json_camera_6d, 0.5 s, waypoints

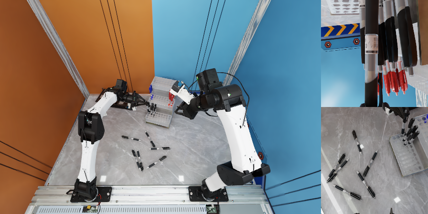R 81 12 619, -57 21 80, 56 -62 56, 27. L -100 -30 920, 93 22 28, 2 -83 56, 15. Camera 878, 0 -65 -76
{"right": {"position": [0.081, 0.012, 0.619], "rotation": [-0.606, -0.761, -0.232, 0.559, -0.615, 0.555], "gripper": 0.027}, "left": {"position": [-0.100, -0.030, 0.920], "rotation": [-0.354, 0.515, 0.780, 0.024, -0.829, 0.559], "gripper": 0.015}}

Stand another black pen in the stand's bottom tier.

{"right": {"position": [0.082, 0.012, 0.619], "rotation": [-0.606, -0.761, -0.233, 0.559, -0.616, 0.555], "gripper": 0.028}, "left": {"position": [-0.101, -0.026, 0.926], "rotation": [-0.363, 0.518, 0.775, 0.019, -0.827, 0.562], "gripper": 0.000}}
